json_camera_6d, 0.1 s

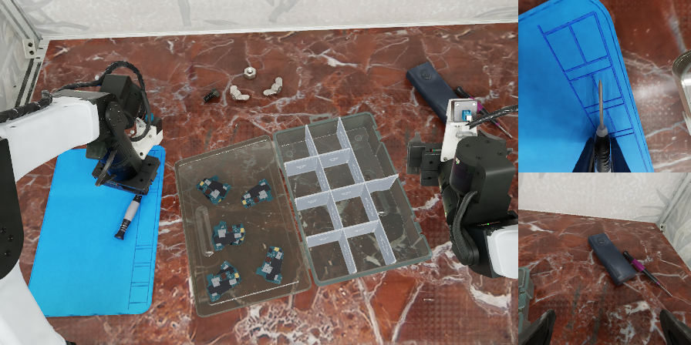R 318 -59 712, 19 -63 75, 97 -1 -25, 93. L -224 31 798, 6 46 88, 95 24 -19, 13. Camera 726, -6 -46 -89
{"right": {"position": [0.318, -0.059, 0.712], "rotation": [-0.166, -0.778, -0.606, 0.968, -0.010, -0.252], "gripper": 0.093}, "left": {"position": [-0.224, 0.031, 0.798], "rotation": [0.299, -0.853, 0.428, 0.953, 0.241, -0.186], "gripper": 0.013}}

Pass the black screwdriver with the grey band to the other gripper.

{"right": {"position": [0.282, -0.042, 0.694], "rotation": [-0.055, -0.878, -0.476, 0.997, -0.020, -0.078], "gripper": 0.088}, "left": {"position": [-0.217, 0.021, 0.749], "rotation": [0.135, -0.895, 0.425, 0.988, 0.091, -0.122], "gripper": 0.000}}
